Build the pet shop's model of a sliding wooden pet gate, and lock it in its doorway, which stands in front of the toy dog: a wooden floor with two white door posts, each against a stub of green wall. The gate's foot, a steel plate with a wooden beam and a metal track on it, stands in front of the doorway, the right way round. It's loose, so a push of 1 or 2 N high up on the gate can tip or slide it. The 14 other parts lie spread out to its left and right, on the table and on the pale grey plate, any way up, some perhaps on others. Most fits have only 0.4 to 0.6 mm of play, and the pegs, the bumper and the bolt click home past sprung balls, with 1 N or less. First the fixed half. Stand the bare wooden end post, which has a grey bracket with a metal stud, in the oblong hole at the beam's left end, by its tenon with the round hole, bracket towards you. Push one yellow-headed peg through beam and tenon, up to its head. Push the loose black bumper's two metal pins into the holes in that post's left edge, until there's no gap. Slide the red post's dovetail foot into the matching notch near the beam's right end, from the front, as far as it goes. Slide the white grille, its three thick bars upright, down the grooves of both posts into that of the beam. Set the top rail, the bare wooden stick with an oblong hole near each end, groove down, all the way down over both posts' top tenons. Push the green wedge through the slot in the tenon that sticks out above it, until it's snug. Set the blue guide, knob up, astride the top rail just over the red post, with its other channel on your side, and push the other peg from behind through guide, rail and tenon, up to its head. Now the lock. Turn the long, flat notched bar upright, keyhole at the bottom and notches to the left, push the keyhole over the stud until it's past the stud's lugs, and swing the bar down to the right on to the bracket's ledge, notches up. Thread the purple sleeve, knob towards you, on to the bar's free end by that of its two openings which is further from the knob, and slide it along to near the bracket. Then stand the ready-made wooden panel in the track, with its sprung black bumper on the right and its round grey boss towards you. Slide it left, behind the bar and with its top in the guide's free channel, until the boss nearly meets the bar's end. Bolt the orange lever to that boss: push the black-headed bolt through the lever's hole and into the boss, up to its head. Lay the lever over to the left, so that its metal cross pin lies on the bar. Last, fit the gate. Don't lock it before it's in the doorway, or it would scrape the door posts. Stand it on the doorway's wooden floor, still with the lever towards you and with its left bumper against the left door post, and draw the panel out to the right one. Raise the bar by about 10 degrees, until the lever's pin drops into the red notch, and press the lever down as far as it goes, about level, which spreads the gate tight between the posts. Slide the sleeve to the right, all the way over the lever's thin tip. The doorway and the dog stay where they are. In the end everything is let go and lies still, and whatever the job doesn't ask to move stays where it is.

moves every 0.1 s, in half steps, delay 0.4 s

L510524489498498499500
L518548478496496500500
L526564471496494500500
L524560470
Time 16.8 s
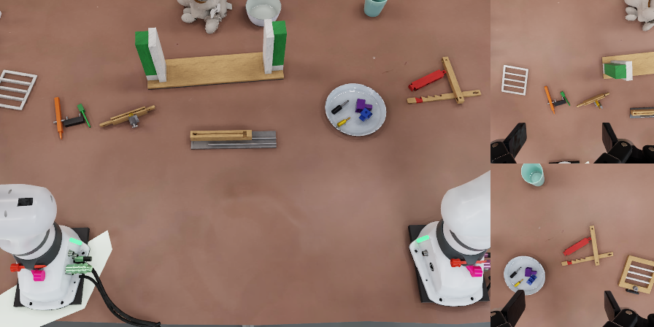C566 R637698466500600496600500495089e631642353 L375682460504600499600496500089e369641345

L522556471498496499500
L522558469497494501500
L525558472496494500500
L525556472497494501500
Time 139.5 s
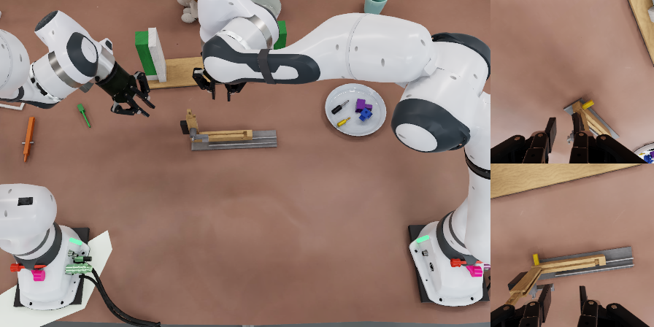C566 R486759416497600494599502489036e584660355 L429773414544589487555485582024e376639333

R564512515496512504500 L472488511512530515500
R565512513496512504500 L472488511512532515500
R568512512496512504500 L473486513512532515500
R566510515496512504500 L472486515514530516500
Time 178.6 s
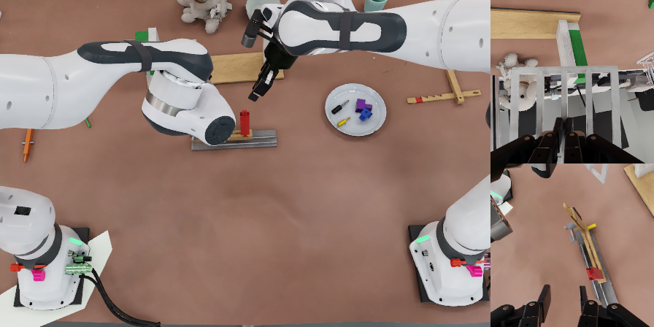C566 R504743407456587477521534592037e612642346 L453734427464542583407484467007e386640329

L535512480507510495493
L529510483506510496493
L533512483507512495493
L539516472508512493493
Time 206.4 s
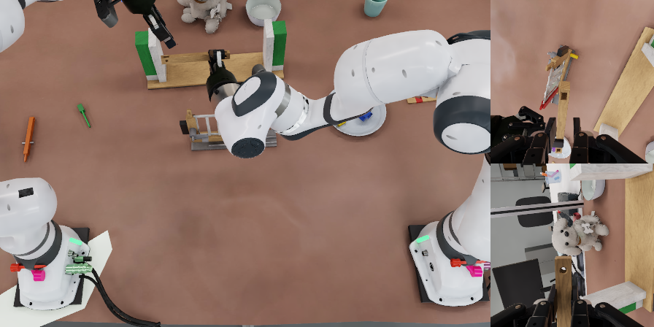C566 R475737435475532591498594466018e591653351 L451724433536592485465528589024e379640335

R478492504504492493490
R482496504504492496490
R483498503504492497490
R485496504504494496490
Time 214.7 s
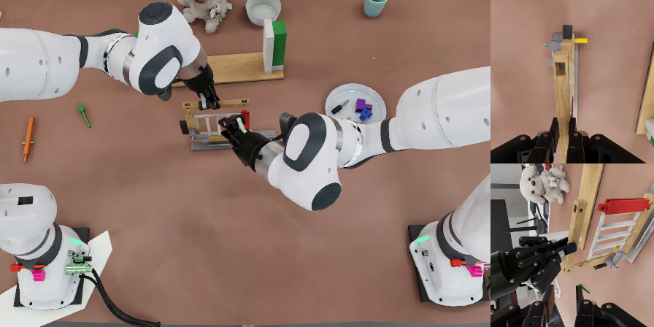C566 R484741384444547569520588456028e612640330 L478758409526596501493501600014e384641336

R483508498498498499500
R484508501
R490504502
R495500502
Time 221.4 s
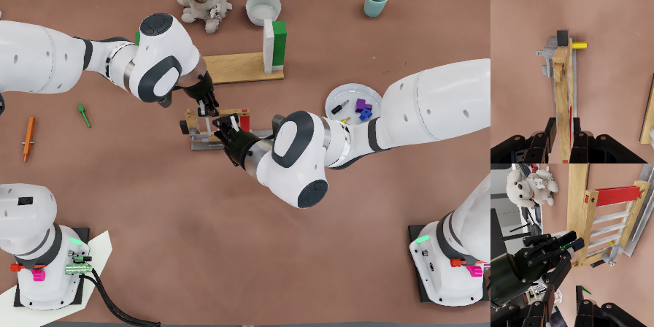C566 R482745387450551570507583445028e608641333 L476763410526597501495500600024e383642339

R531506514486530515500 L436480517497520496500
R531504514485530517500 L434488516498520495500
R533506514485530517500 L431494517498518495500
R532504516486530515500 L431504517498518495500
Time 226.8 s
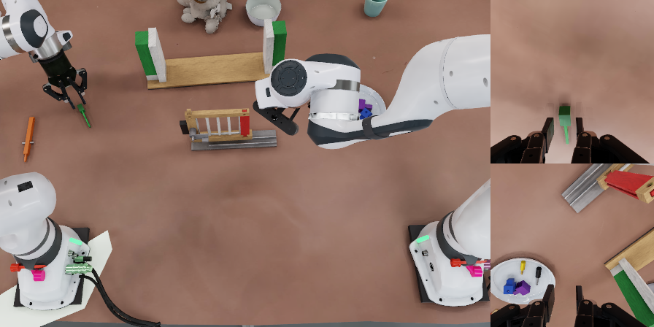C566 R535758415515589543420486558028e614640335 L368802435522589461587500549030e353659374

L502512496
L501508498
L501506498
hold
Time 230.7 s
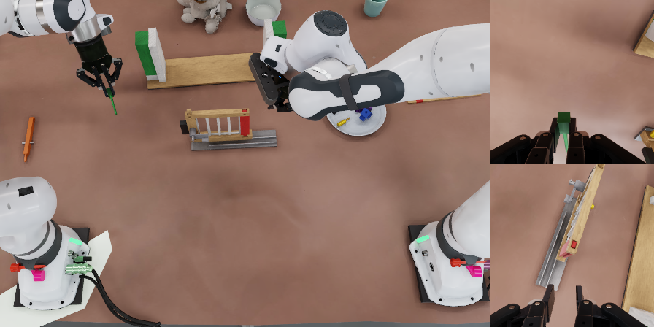C566 R513760412463593506466481592028e612641341 L402780432515590458594500533014e366650365

R462504499483514529500 L561472495498508499490
R463504497484516528500 L563474496498508499490
R462502496484516528500 L565476495500508500490
R460502495482516527500 L564478497500510500490
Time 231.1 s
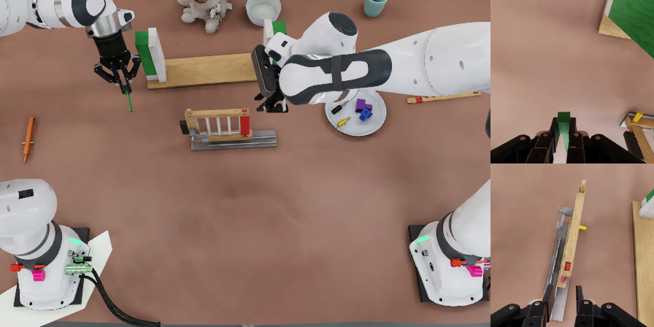C566 R506761411447585500481488597028e609643344 L415774431512590457596500527014e370650364

R475502501489508517500 L564480497499510502490
R489502504497500505500 L564480497497510501490
R496498498 L566480498497510501490
R496498496 L564482498500508500490
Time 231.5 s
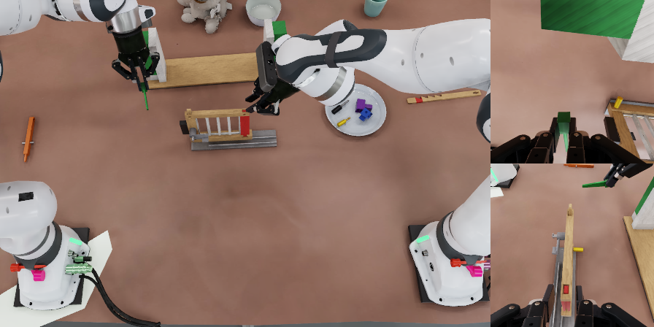C566 R499762410431573497494499600028e607644347 L429770430510590457598499520014e373651366

L536488500e519506507
L532492498499504502490
L533494497497506501490
L547492497498508499490
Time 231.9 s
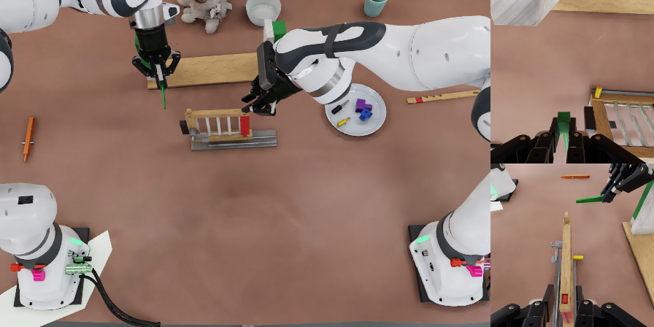C566 R498762411430571497495499600028e606645348 L443766429507590456599499513014e377653369

L525496499
L513496502
L515498501500502500490
L523498498
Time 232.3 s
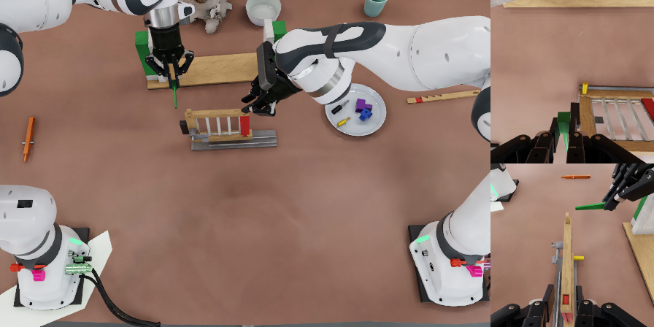C566 R497762410430571496494500600028e606645348 L451766428505589456600499509014e380655371

L519498498499504502490
L512496499
L512496499
L514498498
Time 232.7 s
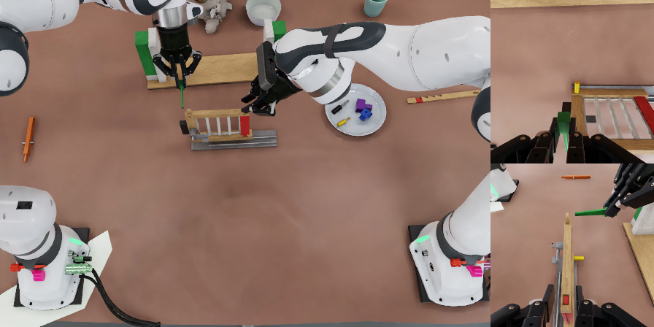C566 R497762411430571496494500600028e606645348 L455766428504590456600499508014e381657373

L513498500500502500490
L508498502
L502496501
L498496499
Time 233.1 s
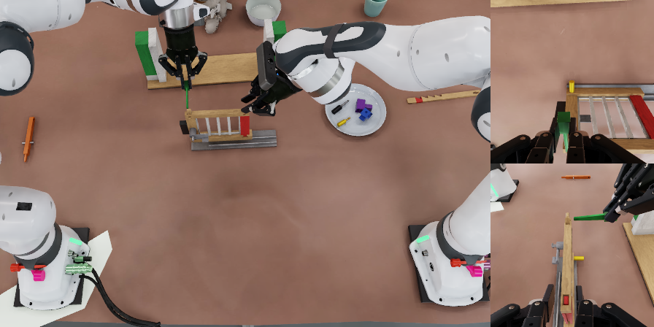C566 R497762410430571496494500600028e606645348 L457766428503589455600500507014e383658374

L498496499
L498496499
L498496499
L498496499
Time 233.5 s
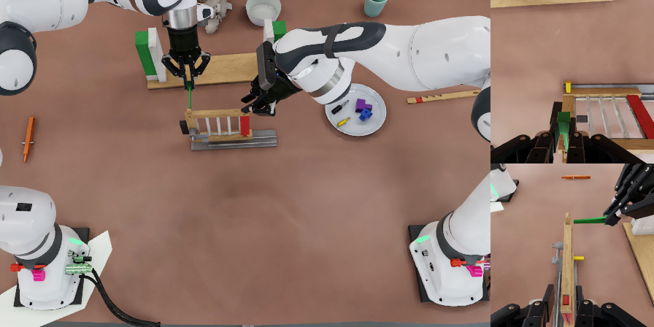C566 R497762411430571496494500600028e606645348 L458766428503590456600500506014e383659374

hold
hold
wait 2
R488512501502500501491
R479522501502500501491
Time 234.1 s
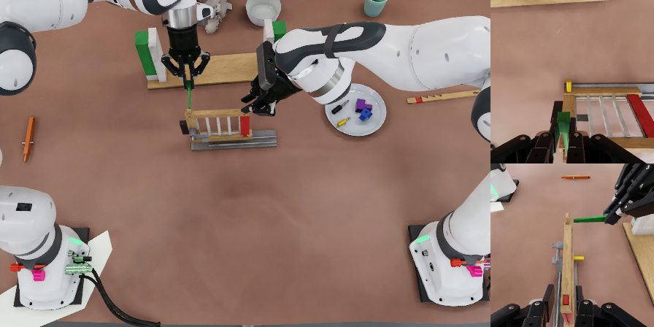C566 R497762411430571496494500600028e606645349 L458765428503589455600500506014e383659374

R475526501500502500493
R482518500
R487510500
R489510499
R490510502
R490508502
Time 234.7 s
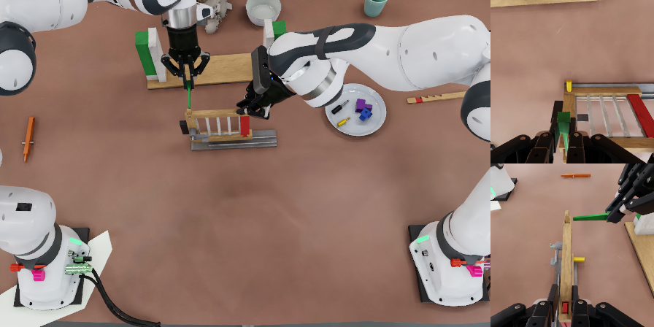C566 R493766410429571497495500600019e603647352 L458765428503589455600500506014e383659374

R491508500
R489510499
R493506501
hold
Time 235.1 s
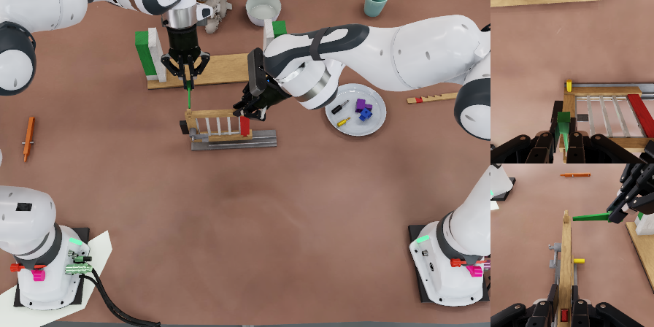C566 R491768410429571497495500600019e601649353 L458765428503589455600500506014e383659374

hold
hold
hold
R501500498500500500481
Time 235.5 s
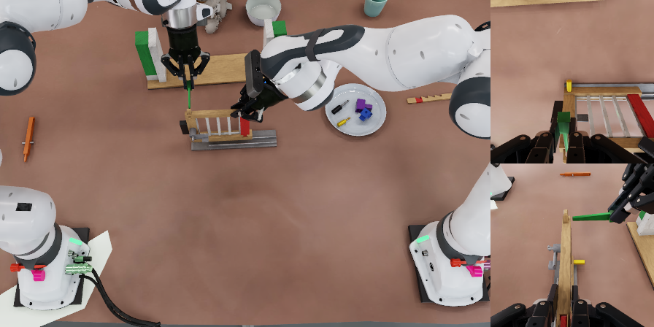C566 R490769410429571497495500600019e600649354 L458765428503589455600500506014e383659374

R501500498500500500481
R501500498500500500483
R500500500500500500486
R500500500500500500486
R500500500500500500486
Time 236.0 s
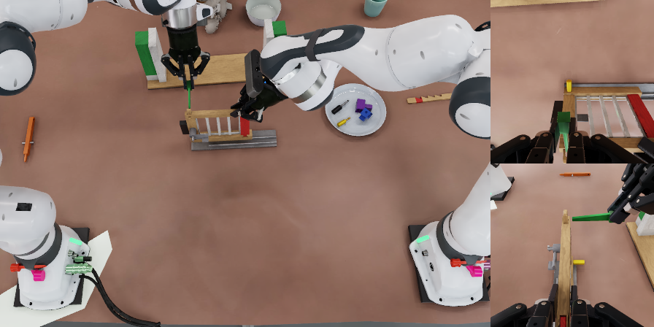C566 R490769410429571497495499600014e600649354 L458765428503589455600500506014e383659374

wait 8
L500500496
L500500491498502499490
L501500489
L500500491
L499500493
L501500494
L501500494
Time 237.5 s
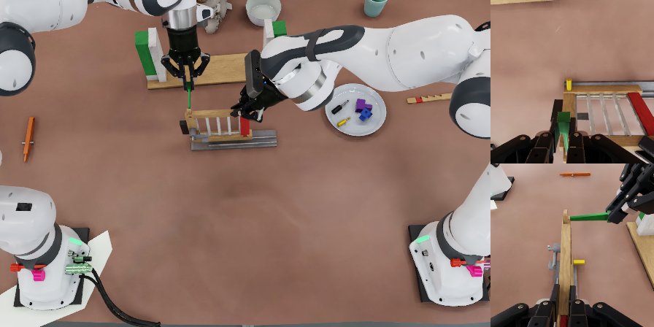C566 R490769410429571497495499600014e600649354 L458766427503589455600499505014e383658374

L500500491
L500500496
hold
hold
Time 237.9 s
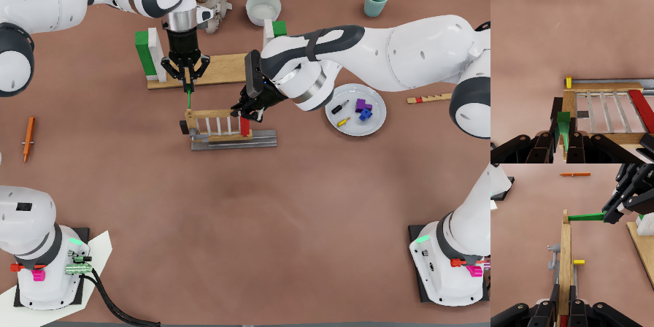C566 R490769410429571497495499600014e600649354 L458766425503589455600499505014e383658373

hold
L501500494
L501500485
L500500478
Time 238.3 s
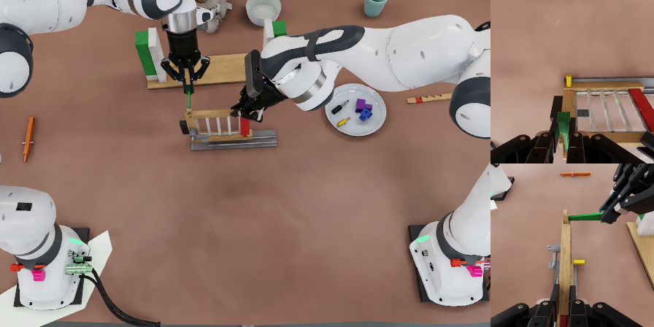C566 R490769410429571497495499600014e600649354 L458765424503589455600499505014e383657372

L499500479
L500500482
L501502485
L500502491
L499500493
L499500493
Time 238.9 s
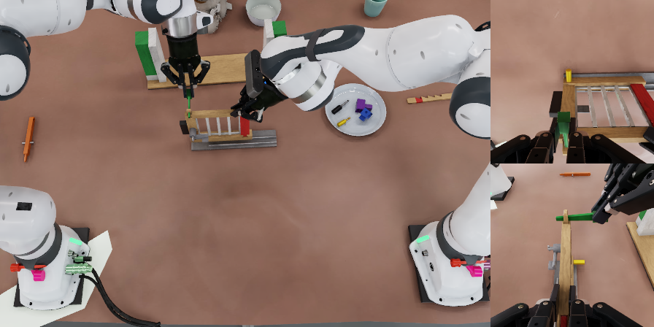C566 R490769410429571497495499600014e600649354 L459766420503589455600499505014e383655370

L501500489
L501500489
L500500491
L501502489
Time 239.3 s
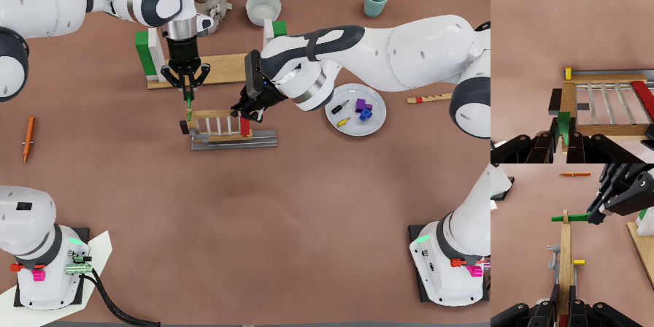C566 R490769410429571497495499600014e600649354 L459766419503589455600499505014e383654369

L501502489
L500502491
L500502491
L500502491
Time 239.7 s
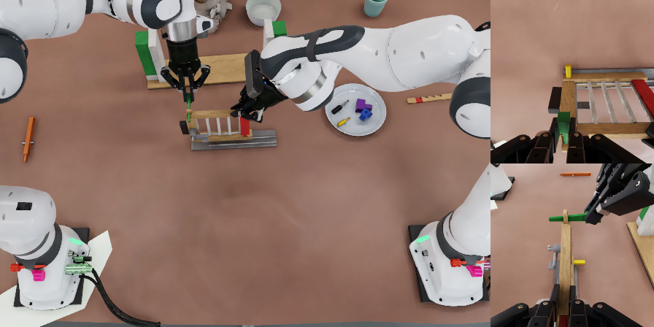C566 R490769410429571497495499600014e600649354 L459766418503589455600499505014e383654368

L499502493
L499502493
L501502494
L501502494
L501502494
L501502494
L501502494
L501502494
L501502494
R501500503502500501514 L501502494497500501514
R501500503502500501510 L501502494497500501510
R501500503500500500510 L501502494497500501510
R498500490
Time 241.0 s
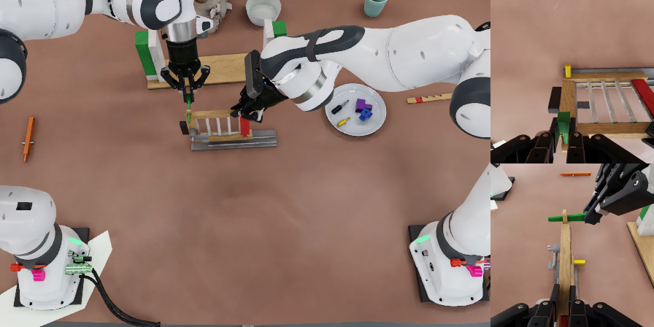C566 R490769410429571497495500600014e600649354 L459766418503589455600499505014e383654368

R497502487 L499498506
R498500495 L498498504
hold
hold
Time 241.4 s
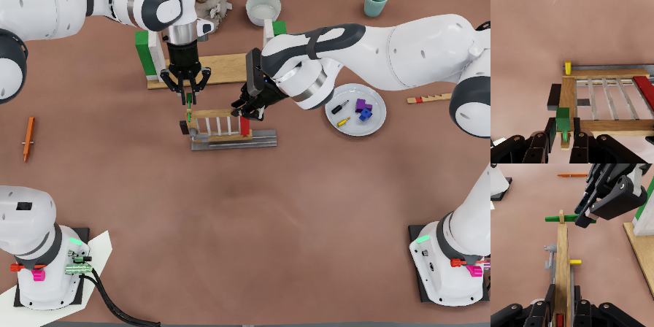C566 R490769411429571497495499600024e600649354 L459766416503589454600499505024e383654368

hold
hold
hold
hold
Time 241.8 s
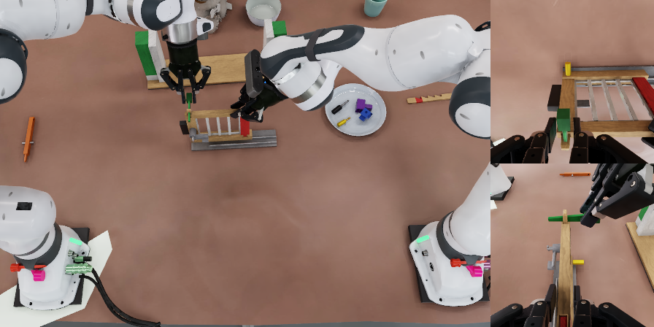C566 R490769410429571497495499600024e601649354 L459766417503589454600499505024e383654368

hold
R516486499 L499482511
R530472499 L498462521
R538460499 L492446529503500499500
R538462501 L486444527
R546470503504498493500 L460474513509500500500
R555472503506496488500 L440500503515498501500
R555484501510494476500 L428520497520496501500
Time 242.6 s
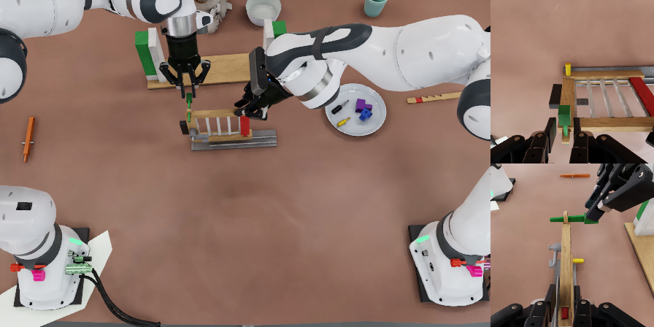C566 R495764410429571497495499600024e604647350 L459759421503589455600499506024e382653367

R555496501512492468500 L431518494520496501500
R554508505514492464500 L436514499518498500500
R555508507514492467500 L434516498518498500500
R556510508514492467500 L434516498518496500500
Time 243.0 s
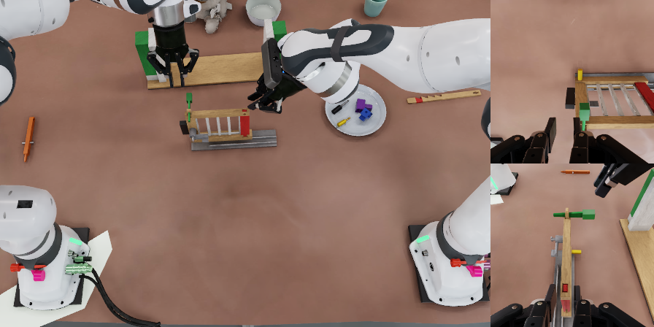C566 R505758411435576499492495600024e610643344 L448757423503593463600500507024e380648360

R555514506513490466500 L432516497520496501500
R555514506513492466500 L433514500520496501500
R555514507514492467500 L431516499520496501500
R556516508517492466500 L433516500518498500500
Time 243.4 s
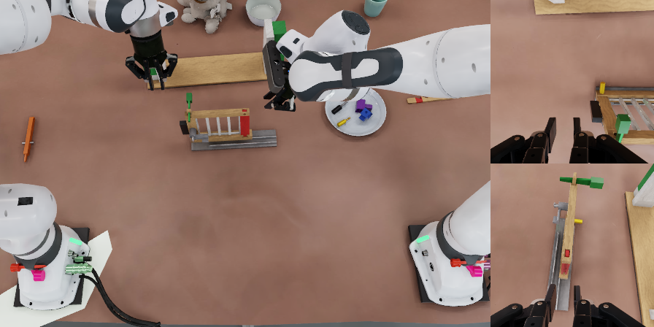C566 R516760412456590504483488598024e614641339 L434760423502597475600500509024e378643346

R555518507516492468500 L432516497518498500500
R554518509514492467500 L433514500518496500500
R552518508514492467500 L431514499520496501500
R552518508514492467500 L461510498511498501500
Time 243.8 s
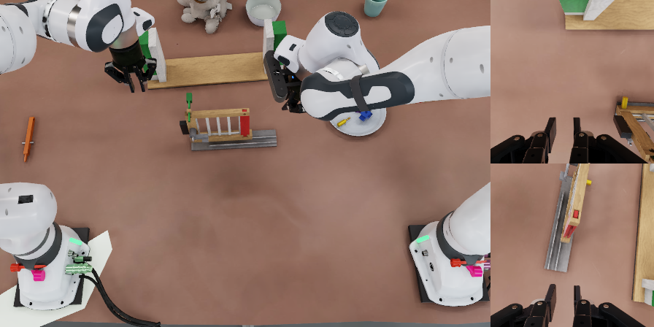C566 R528764413478597511473483595024e615640338 L420763424501599489599500511024e378640334

R550522507516490468500 L486504497
R552524508516490468500 L506498501
R549524509516492468500
R549524509514492467500 L498504499
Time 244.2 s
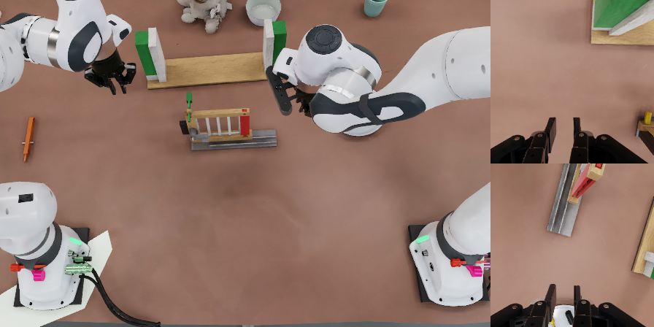C566 R539768414501598520462482591024e615640338 L408766424500600500599500514024e378639326

R547524508514492469500 L498502499
R547526508515490470500
R548526506516490468500
R548530506516490468500
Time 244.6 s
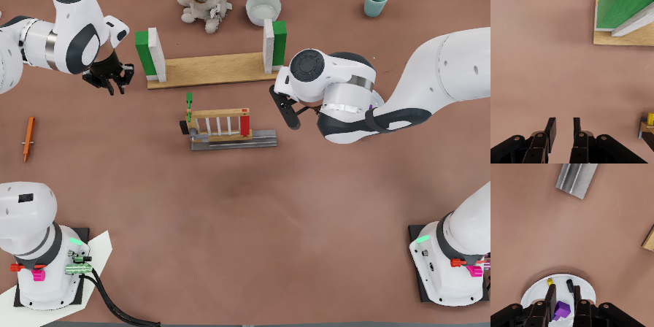C566 R551772415522592531452483586024e613641340 L409765424500600499599500513024e378639325

R548530506514492467500
R549530509514492469500
R547532508514490469500
R541534507514490471500
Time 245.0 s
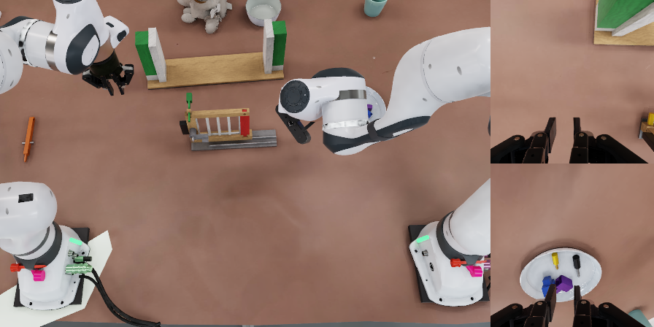C566 R562778416541581543442486580024e609643344 L409765424501600499599500514024e378639325

R538534506513492475500
R529528505510494480500
R512514506505498491500
R507510504504498493500
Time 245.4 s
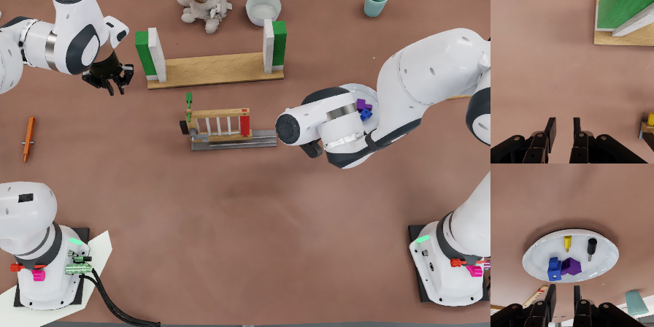C566 R573784418554565553435493575024e603647350 L409765424501600499599500514024e378639325

R510510503503498490500
R515518501504496488500
R510518503504498493500
R508510506503498495500
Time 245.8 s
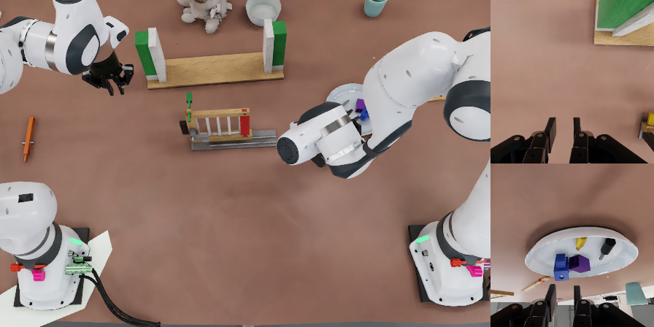C566 R578787419559557558432496573024e597651354 L409765424501600499599500514024e378639325

R507510504504498493500
R508512502504498493500
R506514501504498493500
R502508501
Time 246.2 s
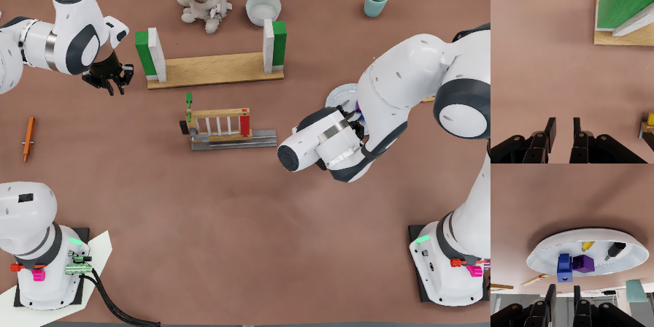C566 R581790419561552560431498572024e595653357 L409765424501600499599500514024e378639325

hold
hold
hold
hold
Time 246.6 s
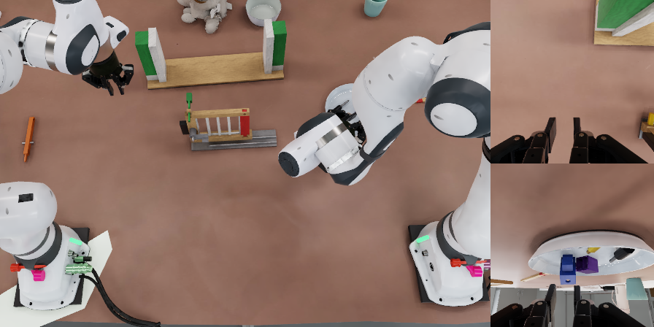C566 R582791419563548562430500571024e593655358 L409765424501600499599500514024e378639325

R509512513498500499515
R519520525498500499515
R520522528499502502513
R515516519
R510510512
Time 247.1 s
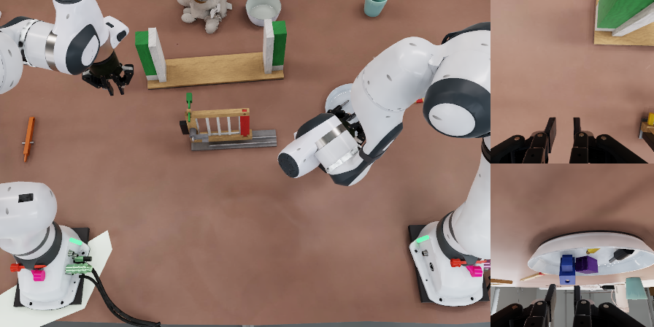C566 R583792419563547562430500571026e592656359 L409765424501600499599500514024e378639325

R511510510
R511510510
R508508511
R506508510
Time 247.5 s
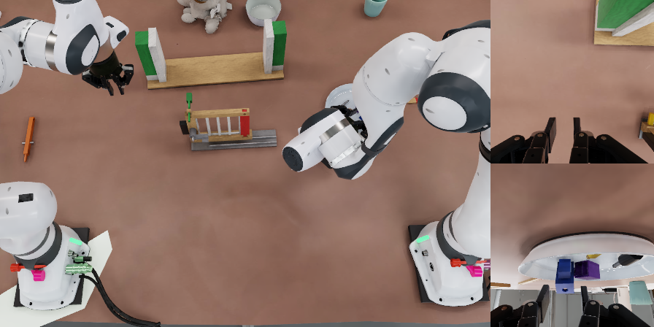C566 R586795424563548561430500572040e592657361 L409765424501600499599500514024e378639325

R509510509
R505508507
R504506506
R501504503
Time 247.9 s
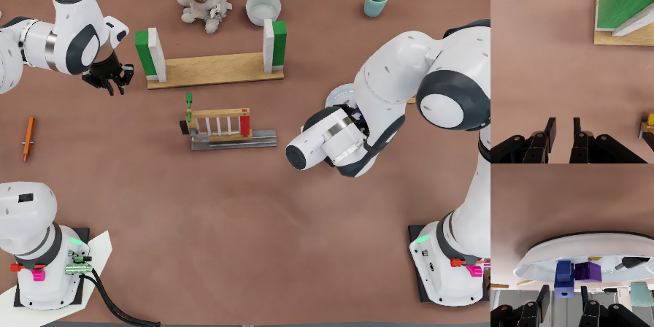C566 R588796426563548561430500572040e592658363 L409765424501600499599500514024e378639325

R502504501
hold
hold
hold
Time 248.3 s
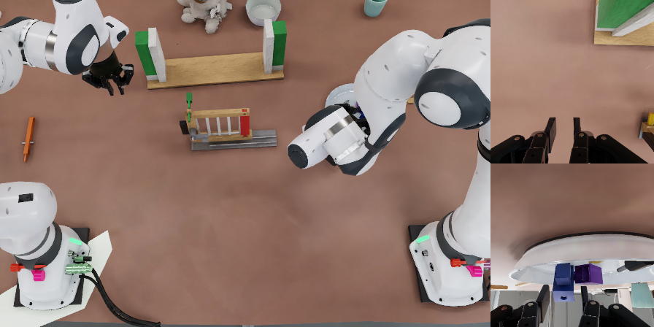C566 R589797427563548561430500572040e592658363 L409765424501600499599500514024e378639325

R500500500500500500461
R500500500500500500461
R500500500500500500463
R500500500500500500472
R500500500500500500476
R500500500500500500476
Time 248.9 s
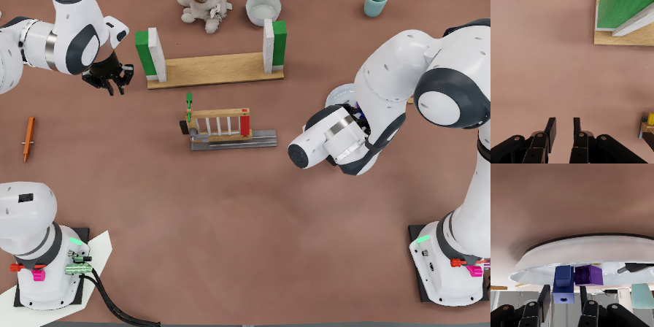C566 R589798427563548561430500572028e592658364 L409765424501600499599500514024e378639325

R500500500500500500476
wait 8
R499486502 L525486495497512492500
R499472502 L550470489494522486500
R489446499503504508490 L568462485489524481500
R479432492504508515490 L564466485488524483500
R484454492501506512490 L538486492493514487500
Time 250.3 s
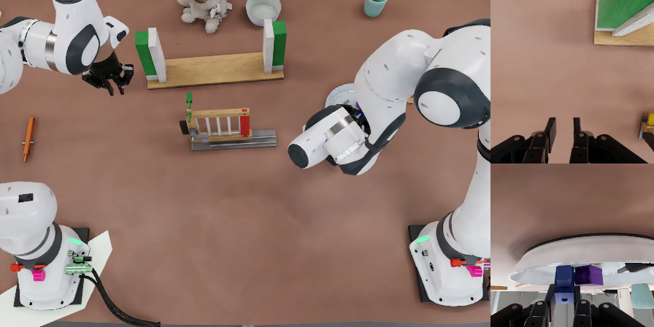C566 R589797427563548561430500572024e593657362 L410765424502600499599498510024e378639325

R480464490505508516490 L539490493493516487500
R470466489510514525490 L553488489490524484500
R453444487512516530490 L576482487487528478500
R454442484511518532490 L572484491488528478500
